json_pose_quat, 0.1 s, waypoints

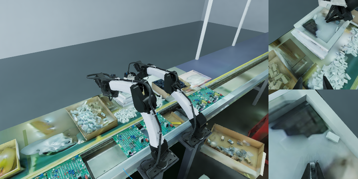R 622 -77 95, 50 34 -80, 76 -61 22, 8. L 497 151 187, 53 -52 -67, -70 -71 0, 33. Camera -310 550 824, 67 -48 -56, -58 -82 0
{"right": {"position": [0.622, -0.077, 0.095], "rotation": [0.037, -0.840, -0.439, -0.317], "gripper": 0.008}, "left": {"position": [0.497, 0.151, 0.187], "rotation": [0.155, 0.844, -0.348, 0.377], "gripper": 0.033}}

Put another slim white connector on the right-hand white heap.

{"right": {"position": [0.621, -0.077, 0.146], "rotation": [0.021, -0.826, -0.439, -0.352], "gripper": 0.003}, "left": {"position": [0.498, 0.151, 0.188], "rotation": [0.152, 0.845, -0.348, 0.377], "gripper": 0.032}}
